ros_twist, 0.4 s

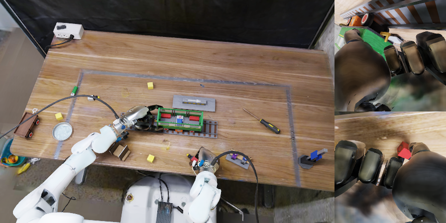R 354 -85 17, 26 48 -84, -76 64 13, 17, tips 37 -144 241, 38 -171 241, 32 -137 144, 51 -142 133, 63 -144 118. L 504 73 60, -1 -83 -56, 100 -1 0, 63, tips -48 130 237, -50 207 237, -17 148 143, 1 156 132, 19 161 122. Camera 32 1 1135, 43 4 -90, 9 -100 0

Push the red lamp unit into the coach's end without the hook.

right_twist: {linear: {x: 0.005, y: -0.008, z: 0.059}, angular: {x: -0.01, y: 0.00, z: 0.01}}
right_gripper: {position: 0.003}
right_thumb: {thumb_x: 0.000, thumb_y: 0.000, thumb_z: 0.000}
right_index: {index_x: 0.000, index_y: 0.000, index_z: 0.000}
right_middle: {middle_x: 0.000, middle_y: 0.000, middle_z: 0.000}
right_ring: {ring_x: 0.000, ring_y: 0.000, ring_z: 0.000}
right_little: {little_x: 0.000, little_y: 0.000, little_z: 0.000}
left_twist: {linear: {x: 0.000, y: 0.000, z: 0.000}, angular: {x: 0.00, y: 0.00, z: 0.00}}
left_gripper: {position: 0.055}
left_thumb: {thumb_x: 0.000, thumb_y: 0.000, thumb_z: 0.000}
left_index: {index_x: 0.000, index_y: 0.000, index_z: 0.000}
left_middle: {middle_x: 0.000, middle_y: 0.000, middle_z: 0.000}
left_ring: {ring_x: 0.000, ring_y: 0.000, ring_z: 0.000}
left_little: {little_x: 0.000, little_y: 0.000, little_z: 0.000}
